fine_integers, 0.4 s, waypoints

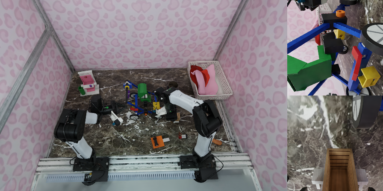R 270 -183 72, 0 -26 -97, 100 -1 0, 64. L 318 118 115, 29 -93 -21, -6 20 -98, 0. Camera -178 11 986, 55 -1 -83, -2 -100 0
26964,-18306,7194,20888,20745,-2757,6428,31791,11809,11481,-3446,22843,-18434,0

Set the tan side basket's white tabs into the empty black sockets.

27211,-18688,6571,21076,20564,-2716,6446,31774,11814,11501,-3425,22837,-18425,0
